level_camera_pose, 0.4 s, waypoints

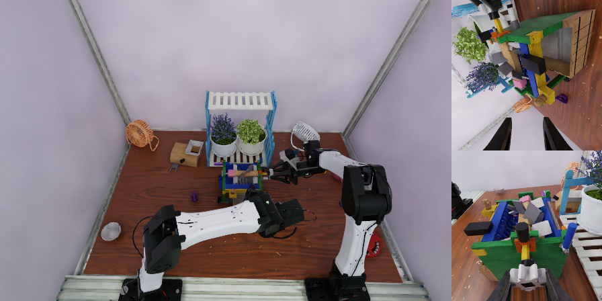R 182 749 498, -97 25 -1, 1 8 100, 35. L 73 685 364, -18 58 79, -25 75 -61, 34. Camera 882, 0 77 63, 100 0 0
R546687375403525499501508600035 L518671341482558579475575439034

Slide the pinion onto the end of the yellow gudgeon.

R545687374403525499501508600000
